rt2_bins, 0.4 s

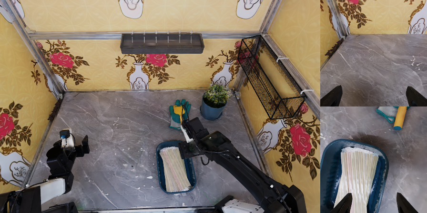R 250 -176 142, 39 15 -91, 30 -95 -3, 62. L 332 344 115, 96 7 -27, 6 -100 -3, 92. Camera -114 -39 882, 64 -2 -77, -3 -100 0

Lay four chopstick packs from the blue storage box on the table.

0 112 160 129 125 158 145 84 128 128 128 128 128 128 0
